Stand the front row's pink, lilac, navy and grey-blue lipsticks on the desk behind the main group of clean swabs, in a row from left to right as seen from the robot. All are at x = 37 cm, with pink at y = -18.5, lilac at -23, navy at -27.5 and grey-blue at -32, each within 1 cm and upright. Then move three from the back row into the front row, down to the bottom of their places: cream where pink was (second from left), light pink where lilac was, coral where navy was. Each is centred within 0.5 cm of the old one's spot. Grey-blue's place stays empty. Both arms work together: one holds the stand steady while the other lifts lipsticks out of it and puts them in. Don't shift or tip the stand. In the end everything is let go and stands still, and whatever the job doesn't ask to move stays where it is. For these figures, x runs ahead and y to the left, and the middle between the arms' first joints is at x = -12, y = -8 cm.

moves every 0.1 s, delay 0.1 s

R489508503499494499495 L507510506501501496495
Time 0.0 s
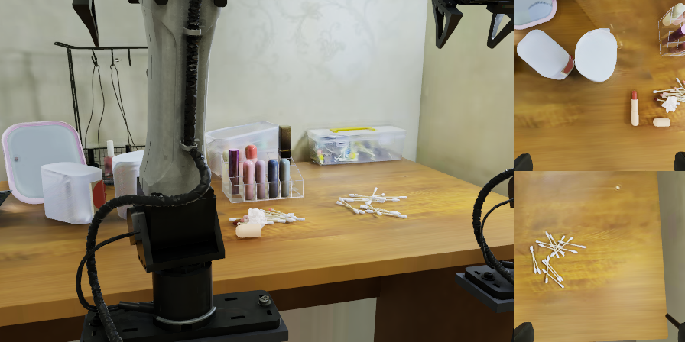C513 R587492468492589545598499520094 L455491436492589545598498521094

R479515506499487499495 L515519511501501491495
R472521508499483498495 L522528517503502487495
R470522511500481498495 L528527522506502485495
R471519512501481498495 L528523524508502485495
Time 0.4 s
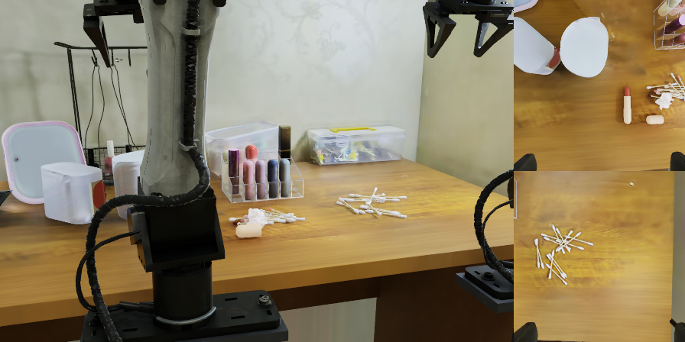C513 R582497468489590541595498530088 L458500438500591541597491521088

R470517513501481499495 L529519526510502484495
R469518513501480499495 L529518527511501484495
R468518512501480500495 L529518526511501483495
R467519511500480500495 L530518527511502483495
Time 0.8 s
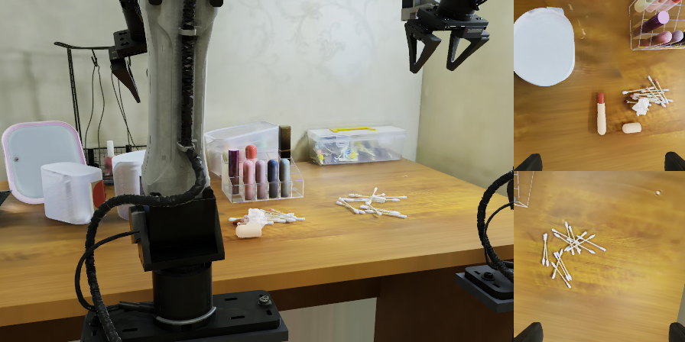C513 R574503471485591538589496546081 L466511443514589543595476520080

R467519511500479500495 L530517528511502483495
R467518510500480500495 L530517528511502483495
R467520509500479500495 L530519528510502482495
R467520508500479501495 L530521529509502482495
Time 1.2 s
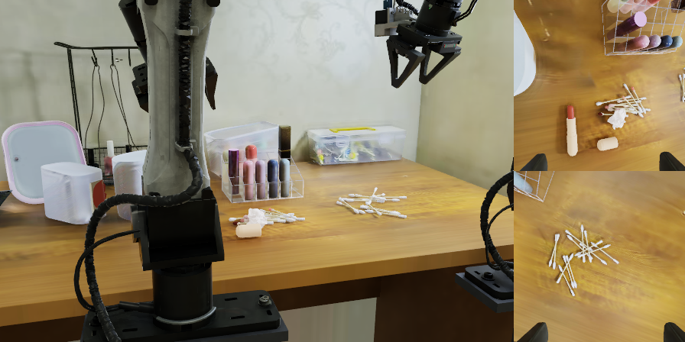C513 R566509474480592533579495561075 L474520449527584547590461518073

R467520508500479501495 L529522530508503482495
R465521508499479501495 L528524531508503482495
R463522509499478500495 L527524531508503481495
R467520507499480500495 L524519528508503483495
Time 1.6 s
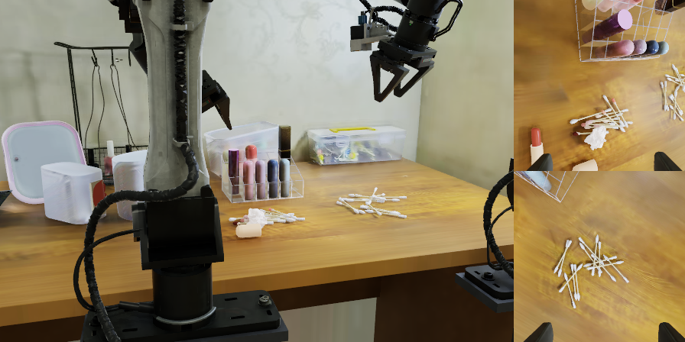C513 R557516477477593527566495575068 L481531455541577549583447516066

R465519508500478501495 L521517528508502488495
R462518509500476501495 L518516528508502493495
R467512508501480502495 L514511523507502495495
R464513509500479502495 L511512521505501496495
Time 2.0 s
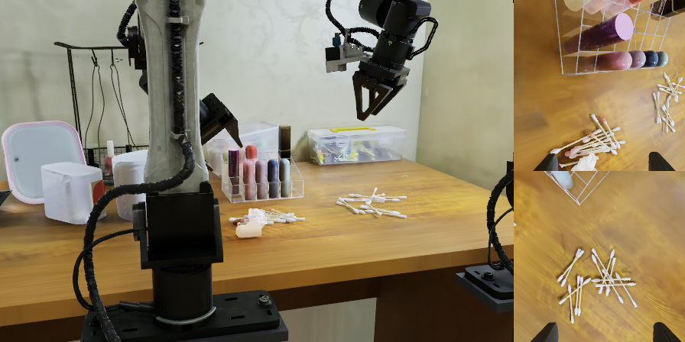C513 R548524479475595519550496586061 L486539461548572550578439514059

R463513509501477502495 L508513520504501497495
R467509509501480503495 L508511516503501497495
R468512506500481502495 L507507510503502498495
R471510505499482502495 L505501506503501498495
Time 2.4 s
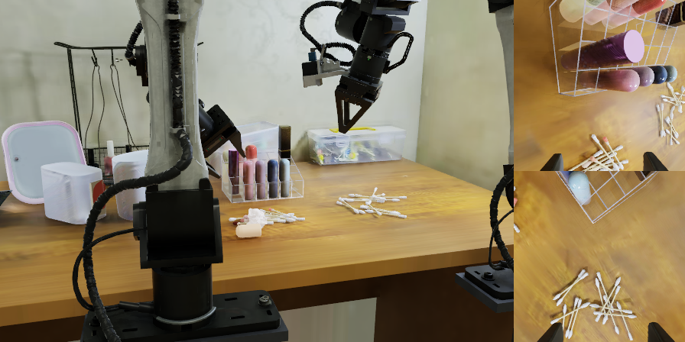C513 R540530481473595514534496594054 L488544466549570552577437513052

R470508506499483502495 L504499504503502498495
R473509503499484502495 L505500502501502498495
R478508499498486502495 L505501501
R482506498498488502495 L505501501
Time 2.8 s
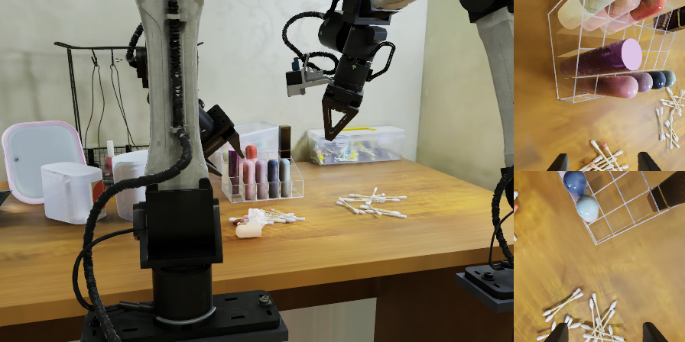C513 R533534484473596510520496598048 L488544467549569553577437512046

R483504499498490502495 L505501501
R484503497497491502500 L504500501
R485504496497491502500 L502499500
R486504495496491502500
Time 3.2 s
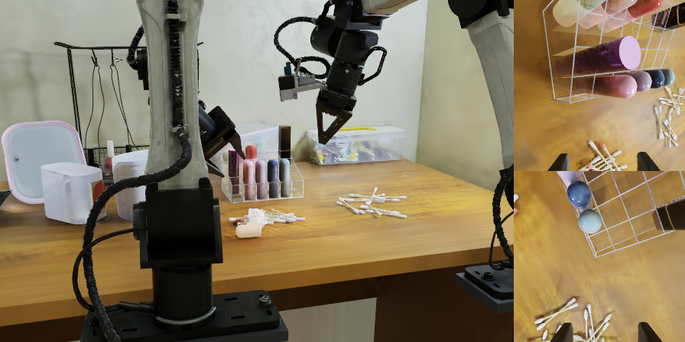C513 R530536486472596509513495599043 L489544467550569552576436511045

R487505494496492501500
R489504494496493501500
R491502492496495501500
R493501492496496502500
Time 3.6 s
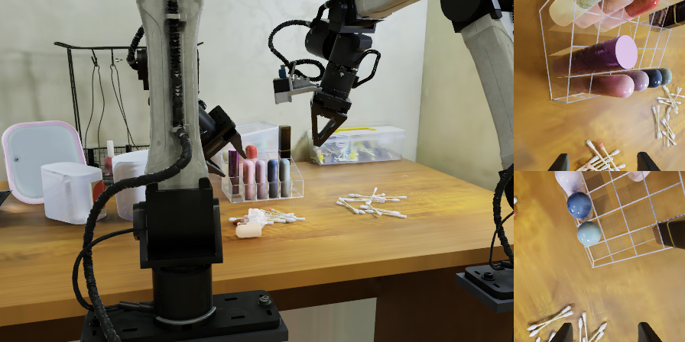C513 R528537487472596508509494599043 L489544467551568552576435510045

R494500492496496502500
R494500492496496502500
R494500492496497502500
R495501493496498501500
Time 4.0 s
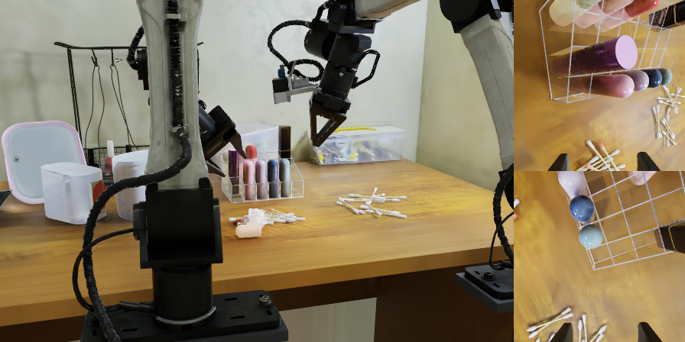C513 R527537487470595507507494600043 L489544467551568552576435510045

R497501493497498500500
R499501495
R501501496
R502500499
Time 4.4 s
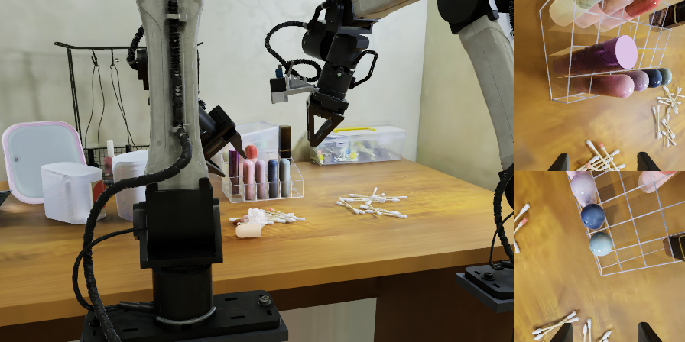C513 R526537485469595504505497600043 L489544467551568552576435510045

R501500500
hold
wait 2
R493509501499500500500 L499506506
R485518501 L497512512
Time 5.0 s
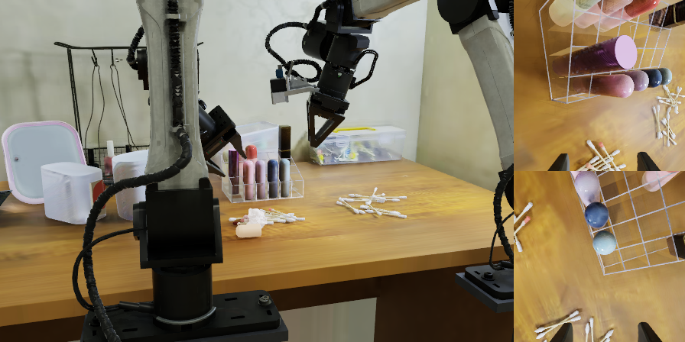C513 R526537485470595504505498600043 L489544467551568552576436510045

R478524501 L495517517
R474525502 L494516522
R480515506502503502500 L495505521504500500500
R481512509503504503500 L496500521506500500495
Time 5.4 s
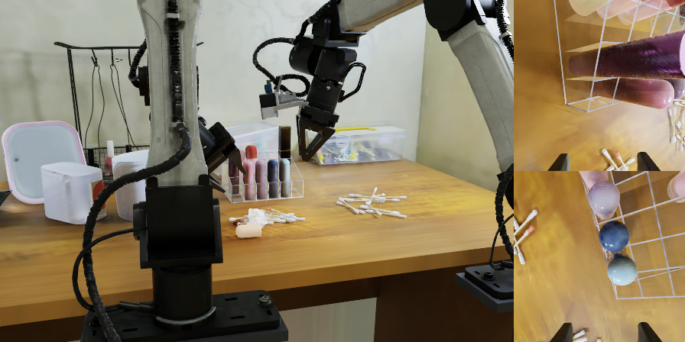C513 R521544482472596499501502600043 L489552469552571548575436513045

R482510510503504503500 L497499518506500500495
R483509510503504502500 L497499516505500500500
R482508509503503502500 L498500514504500500500
R483504509504503502500 L499499512504500500500
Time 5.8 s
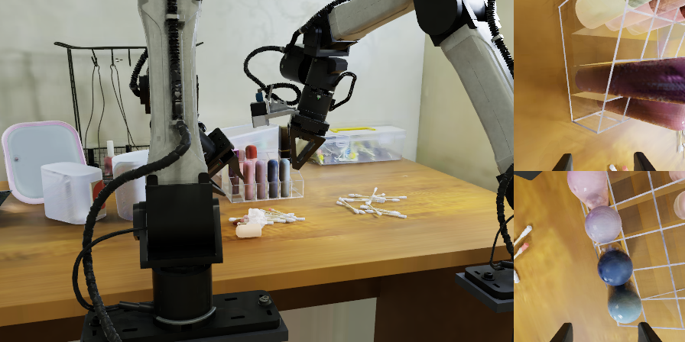C513 R517548482472596498502503600043 L489555471552570550575435512041

R484502510504503503500 L499500512504500500500
R488501510504504502500 L499499510504500500500
R492501510503504502500 L500501509503500500500
R494500509503503502500 L500502508
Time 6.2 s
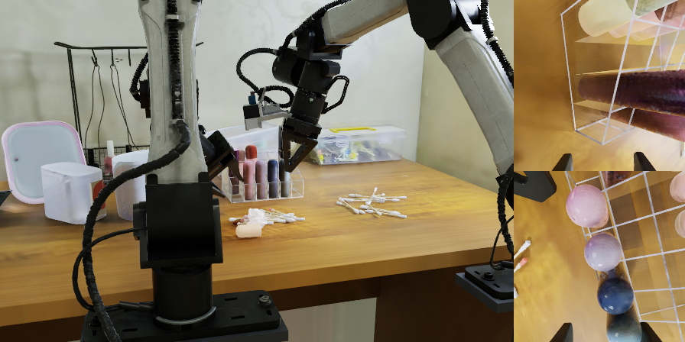C513 R514549482471596499502502600043 L488556473551569551576436511041

R495500509503503502500 L501504507
R495500509503503502500 L501504506
R495500509503503501500 L501504506
R496500508503502501500 L501504506
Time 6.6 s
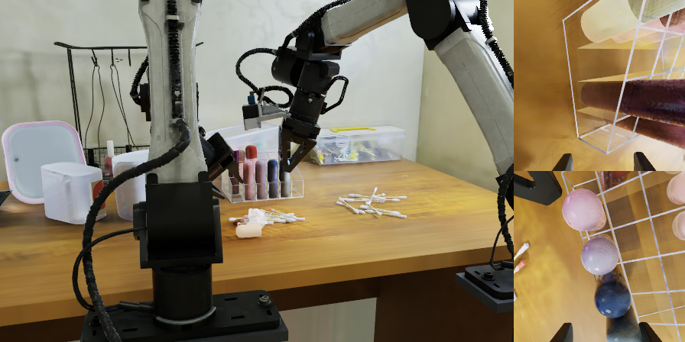C513 R513549483471596499503502600043 L488557474551568552576436510041

R497500506503502501500 L501504505
R499500503 L501502504
L501501503
R502501499 L502501503
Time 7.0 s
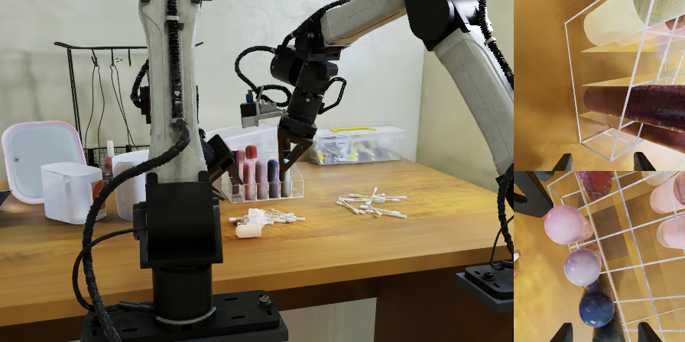C513 R512549485469595502505499600043 L488557475551568552576436510041

R503501498 L502501503
R503501498 L501501502
R503501497
R503501498
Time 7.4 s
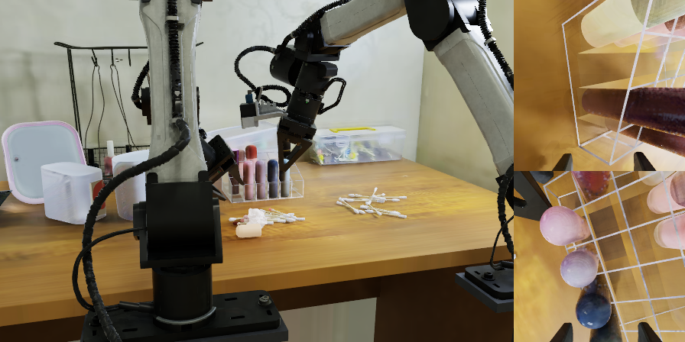C513 R512549485469595503505499600043 L488558475551568552576435509041

R502499498
R500497500
R500496500
R500496500
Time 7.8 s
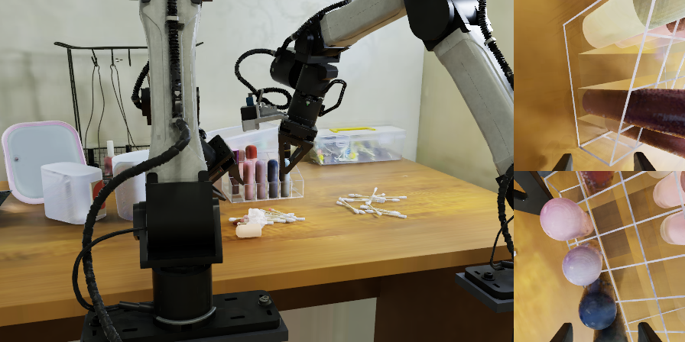C513 R513550485470595502506500600043 L488558475551568552575435510041

R500497500
R500495502500499500495
R500493503500499500495
R500493503500499500495
R500493503501500501495
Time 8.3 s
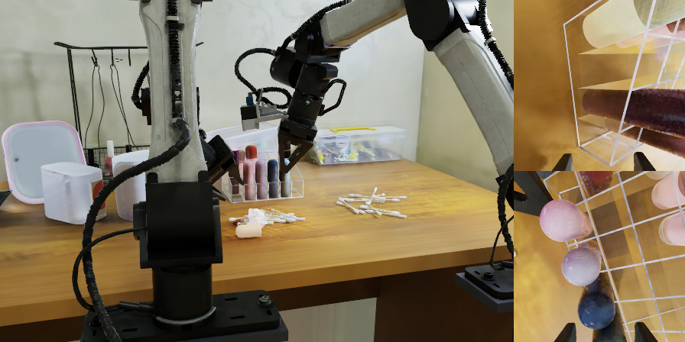C513 R512549485470595503506499600038 L488558475551568552575435510041

R501496501500500500495 L500499501500500500495
R502497501499500500495 L500499501500500500495
R502497500499499500495 L500499501500500500495
R502497501499499500495 L500499501500500500495
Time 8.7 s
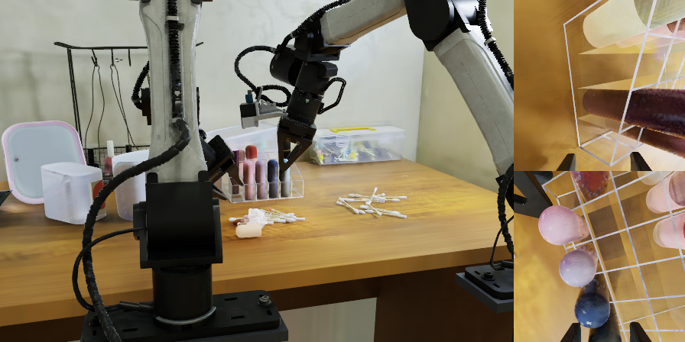C513 R512549485469595503506498600031 L488558475551568552575435510036

R501497501499500500495 L500499501500500500495
R501497500499499500495 L500499501500500500495
R501500499499499499495 L500499500500500500495
R501502498499499499495 L500500500500500500495
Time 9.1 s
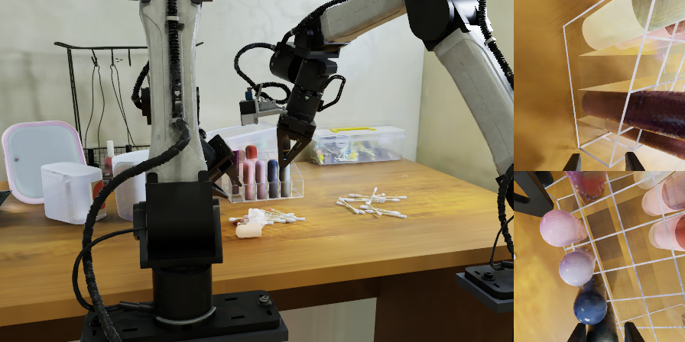C513 R512548486469595504505498600024 L488558476551568553575435510029

R500502498499500499495 L500500499500500500495
R500503499499500500495 L499501499500500500495
R500502500499500500495 L499501499500499501495
R500502500500500500495 L498502499499499501495
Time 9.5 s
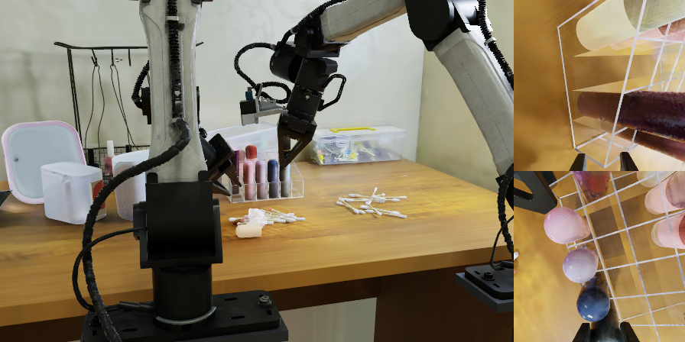C513 R512547485469595503505498600020 L489557476553567552575434509022

R499502500500500500495 L498503499499499501495
R499503500500500500508 L497503499499499501495
R500502500 L498503499499499501495
R500503500 L498502499499499501495
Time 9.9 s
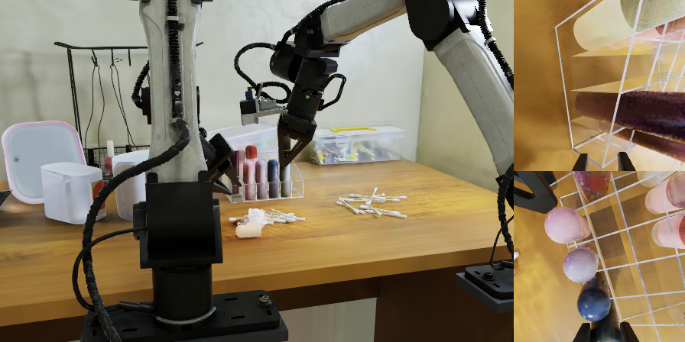C513 R512547485470595503505499600020 L489557476553567553575434509019

R500500500 L499502498499499501495
R501498499 L498503498499499501495
R501494498 L499502498499499501495
R501491498500500501500 L500501498499499501508
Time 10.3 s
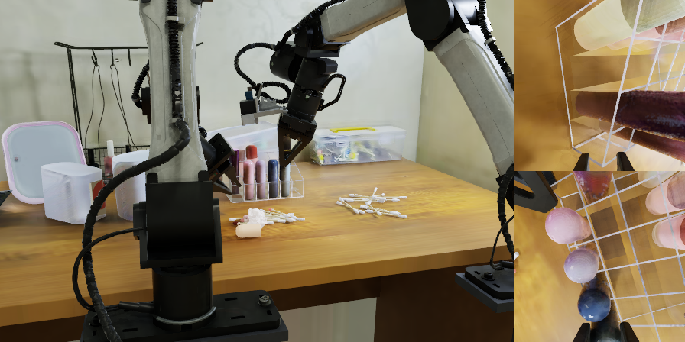C513 R512547485470595503505499600020 L489557476553567553574434509018

R502485497501500502500 L500501498
R502479497502500502500 L501500498
R502472496503500503500 L501500498
R502467495504500504500 L501500498
R502464495505500504500 L501501498
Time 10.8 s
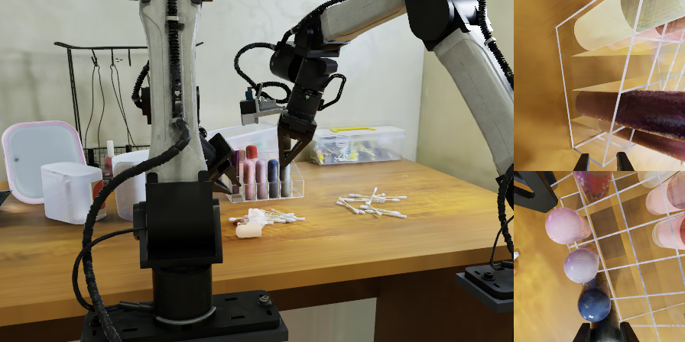C513 R512547485469595503505498600020 L489557476553567553574434509018

R502462494505500504500 L501501498
R502465495505500504500 L501501498
R503468496504500504500 L501501498
R503470496504500504500 L501501498
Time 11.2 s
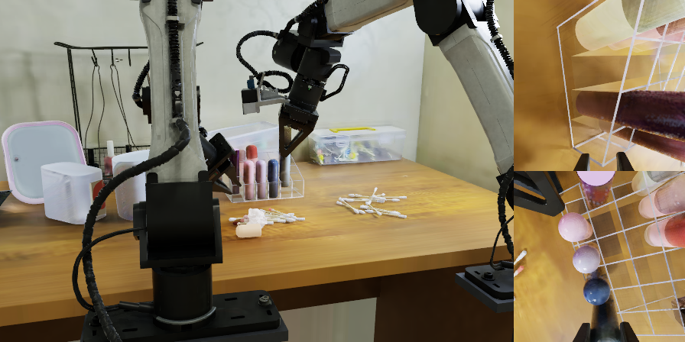C513 R512542485468594506505496600020 L489557476552567553575434510018

R503470495504500504500 L500501497
R502469494504500504500 L500501497
R502470495504500504500 L500501497
R502474495503500503500 L501501497
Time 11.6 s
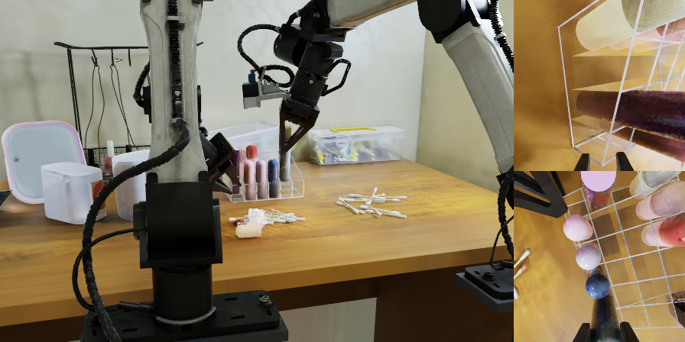C513 R512539485467594507505494600020 L489557476552567553575435510018

R502478496503500503500 L500501497
R501479497503500503500 L500501497
R501479498503500503500 L501501498
R500479498503500503500 L501501498
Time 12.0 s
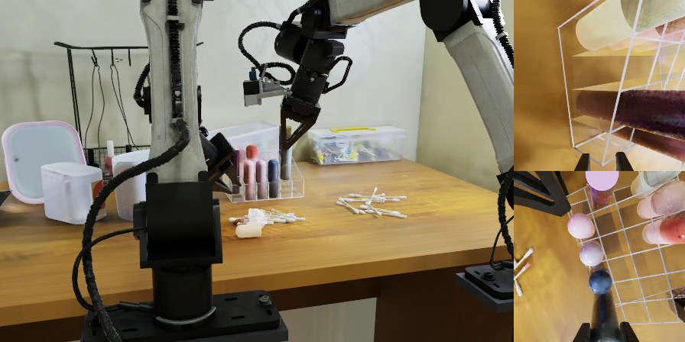C513 R513538484467594507505495600020 L489557476551567553575435510017

R500480498503500503500 L501501498
R499485499503500503500 L500501498
R499493500 L500501498
L500501498
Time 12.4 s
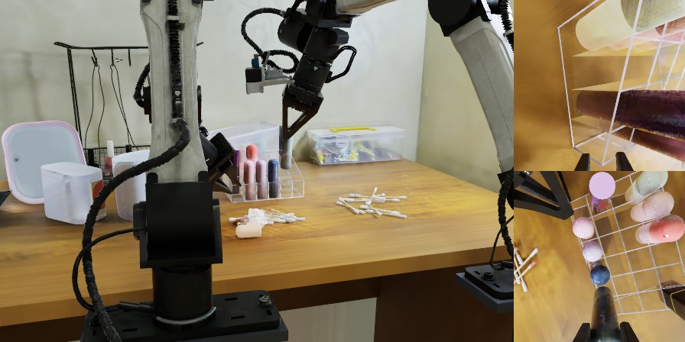C513 R513533484464593510505491599020 L489557476551567553575435510017

R499505500 L500501498
R500506499 L500501498
R500505499 L500501498
R500505499 L500501498
R500505499
R500505500
R500504500
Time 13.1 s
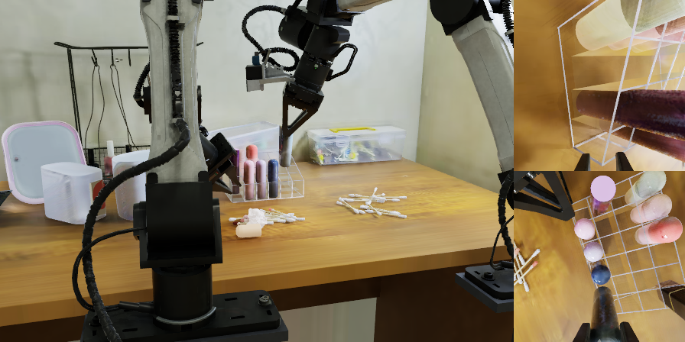C513 R513532483464593510505491600020 L489557476551567553575435510017

R500503501 L500501499500500500508
R500503501
R499503501
R499502501
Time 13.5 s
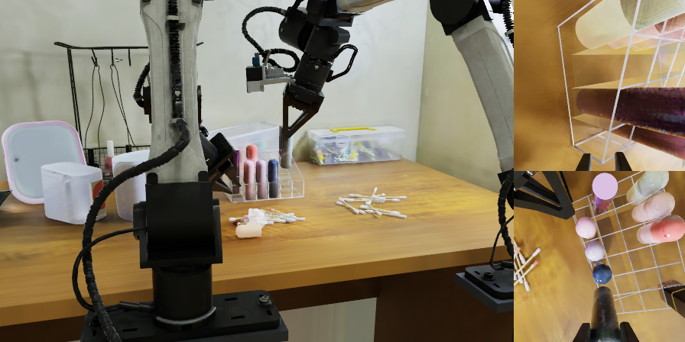C513 R513533483464593509505492600020 L489557476551567553576435509016

R499502501 L500501500500500500508
R512503509499502499500
R523503516499504499500
R535503522499506499500
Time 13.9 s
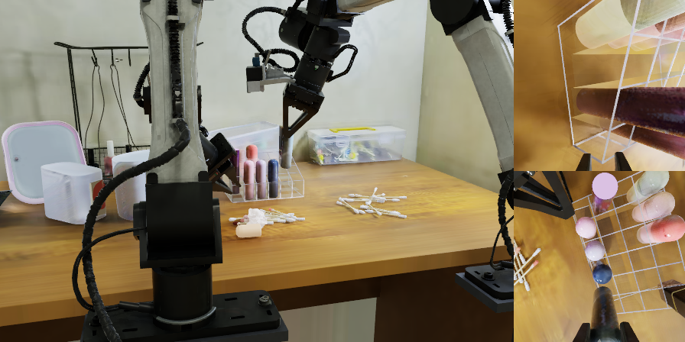C513 R514533484464593509505492600020 L489557476551567553576435510016

R543504526499507498500
R545504524498507498500
R543504521498506498500
R541504519498505498500
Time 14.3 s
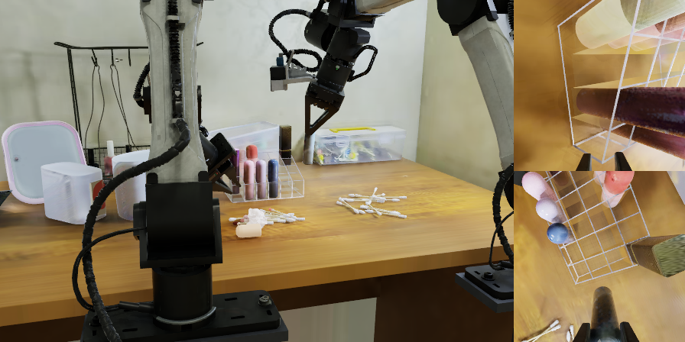C513 R526533493465593513515491598020 L489557476551567553576435510016

R541504519497505498500
R541505519497505498500
R541505521497505498500
R541505523497505498500
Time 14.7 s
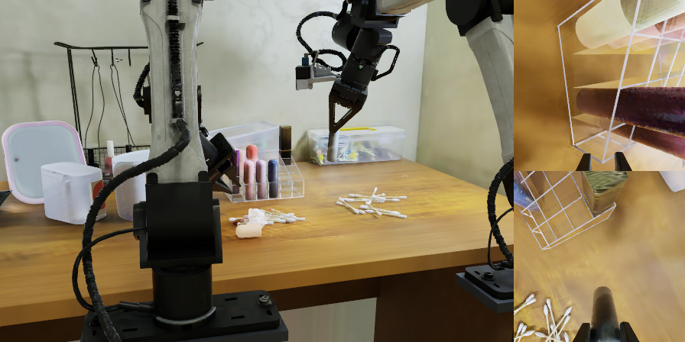C513 R539533500467593516523491597020 L489557476551567553576435509016

R540504523497505498500
R541505522497505498500
R541505520496505498500
R539512519495506498500
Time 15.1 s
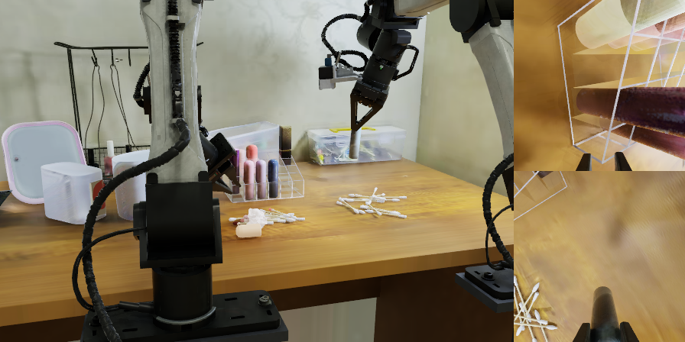C513 R552533509469593519530491595020 L489557476551567553576435509016

R536517517495506498500
R529519512495504498500
R520522507494502498500
R512522505495500498500
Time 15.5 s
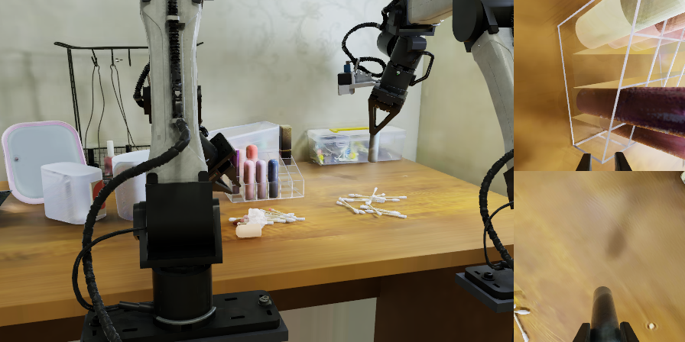C513 R563537514471594518537493593020 L489557476551567553576435509016

R508522503495499499500
R507519502496499499500
R507518503497499499500
R507516503
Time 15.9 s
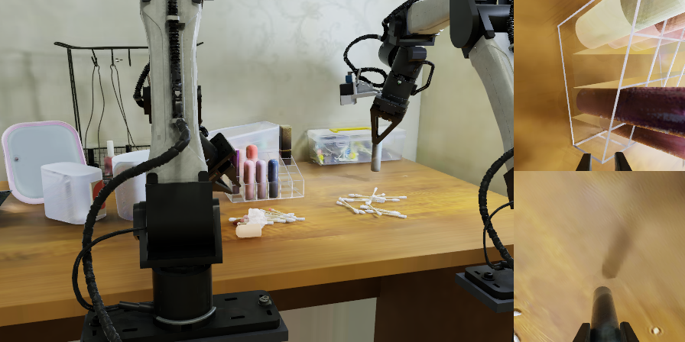C513 R564542515472595515537496593020 L489557476551567553576435509016

R506517502
R506516501
R505518501
R505519502
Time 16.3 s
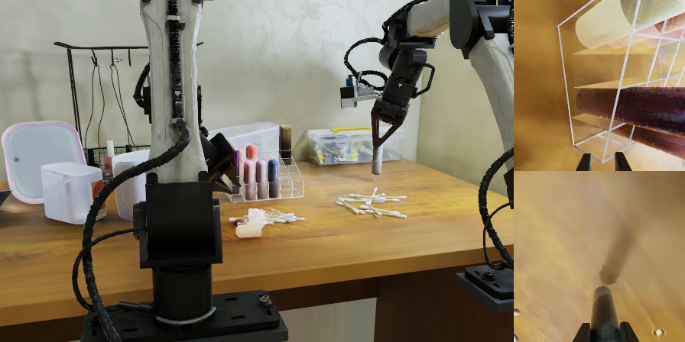C513 R564544515472595514536497593020 L489557476551567553576435509016

R505519502
R505518503
R505514504
R505512504
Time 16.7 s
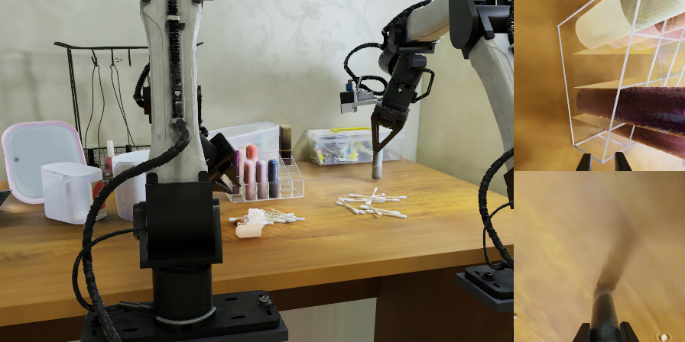C513 R564546514472595514536497593020 L489557476551567553576435509016

R505512503
R505512502
R505512502
R505511501
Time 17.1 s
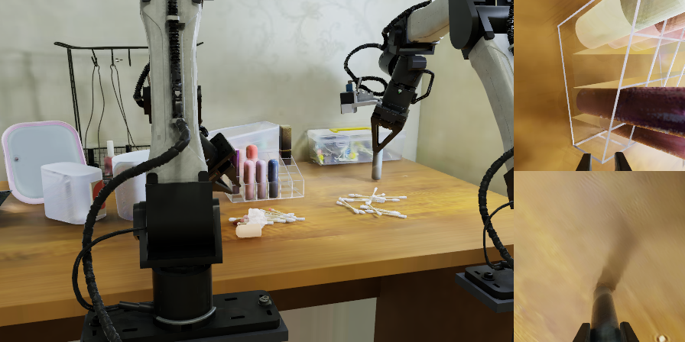C513 R565547515472595514536497593020 L489557476551567553576435509016

R503507500
R502506500
R502506500
R502505500
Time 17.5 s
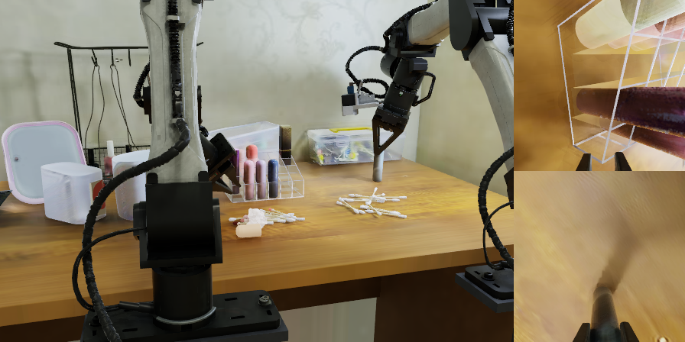C513 R565548515471595514536497593020 L489557476551567553576435509016

R502505500
R501505500
R502505500
R502505500
R501505500
R501504499
R501504499
R501505499
R502499499
R502494500499501500500
R501494500500501504500
R501494499502501509500
R500494498503500513500
R499494498505500515500
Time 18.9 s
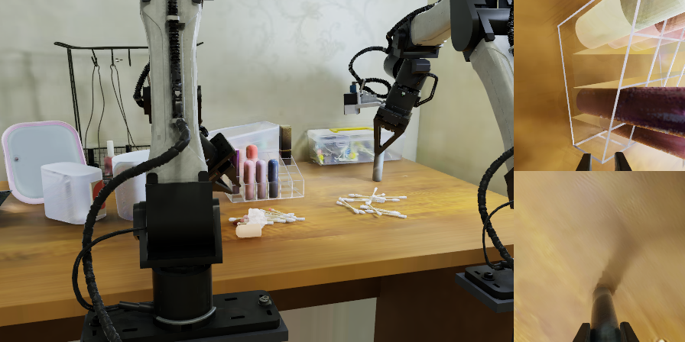C513 R566548516467593514537499593020 L489557476551567553576435509016

R496497498504499510500
R494500499503499506500
R493501499502498502500
R495503498
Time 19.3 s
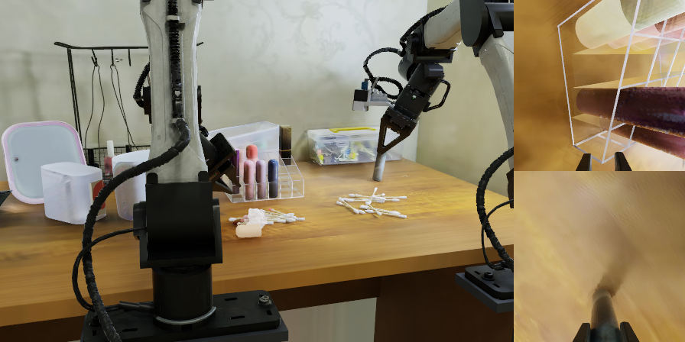C513 R567548516457589517538501592020 L489557476551567553576435509016

R496504497
R497505496
R498505496
R498505495500499497500
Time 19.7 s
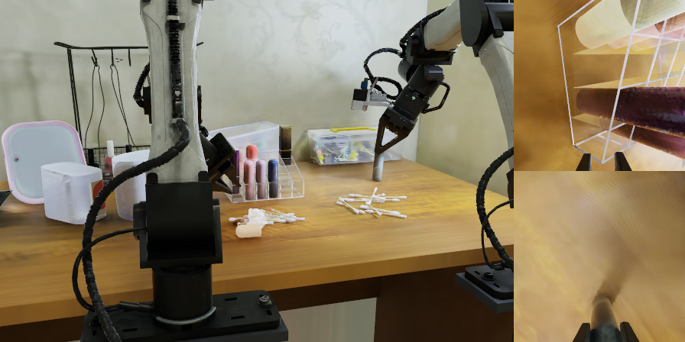C513 R565548517454587518538501593020 L489557476551567553576435509016

R499505495500499496500
R499505495500499496500
R500505494499500496500
R501505494499500495500
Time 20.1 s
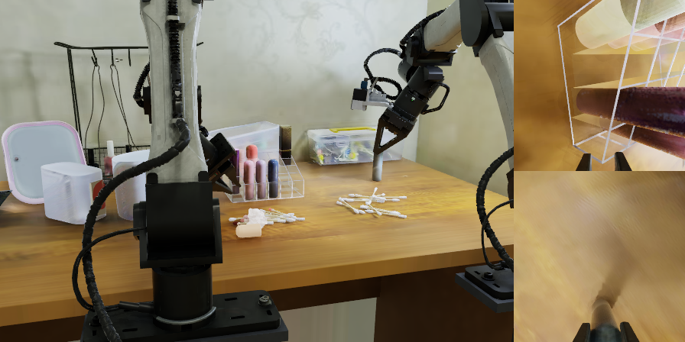C513 R565548517453586518537500593020 L489557476551567553576435509016

R501505494499500495500
R502504494499500495500
R502505494499500495500
R502505494499500495500
R501504494499500495500
R501505494499500495500
R501504494499500495500
R502499494499500496500
R502494494500500497500
R501494494502500500500
R501494494504500504500
R501494494506500508500
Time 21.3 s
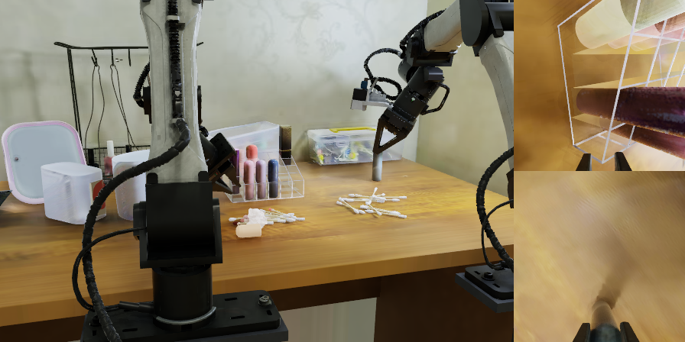C513 R565548517452585519537500593020 L489557476551567553576435509016

R501494495506500510500
R500496496505500507500
R499499496503499503500
R498500496
